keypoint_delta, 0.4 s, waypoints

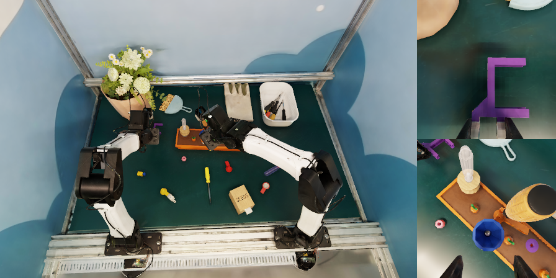R 6 770 455, -34 80 49, 76 -7 64, 52. L -250 889 524, 3 83 55, 100 0 -4, 30. Camera 935, 1 87 49, 100 -1 0

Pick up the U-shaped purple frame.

R500500500497500497504499503 L500490498470499502530499499
